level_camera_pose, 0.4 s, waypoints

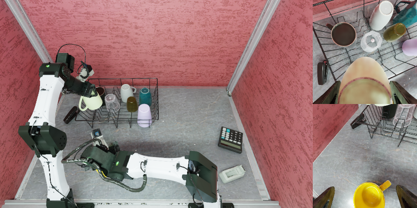R -241 697 310, -52 60 61, 83 19 52, 99. L -330 635 585, 24 89 38, 93 -9 -35, 74. Camera 879, 1 78 63, 100 -1 0
R440674327448560561583519552099 L418659396524589538593491465074

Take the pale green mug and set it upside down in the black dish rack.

R440684324467570564590503543099 L416662395518592535592497461033
